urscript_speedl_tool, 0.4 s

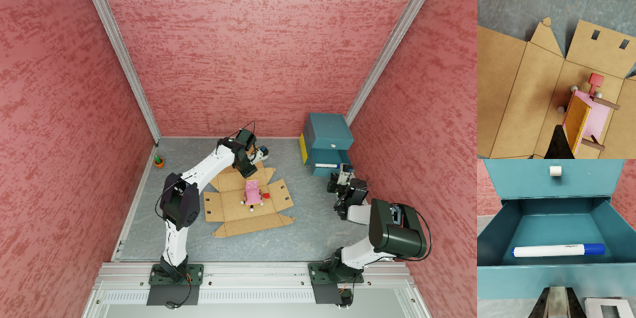R 470 753 522, 7 30 95, 100 0 -8, 14. L 65 700 502, 37 90 21, 49 0 -87, 0. Camera 869, 1 77 64, 100 -2 0

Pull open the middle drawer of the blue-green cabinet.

speedl(in_tool([-0.006, 0.000, -0.025, 0.00, 0.00, 0.00]), a=5) # right
rq_move(238) # right
speedl(in_tool([0.000, 0.000, 0.000, 0.00, 0.00, 0.00]), a=5) # left
rq_move(255) # left
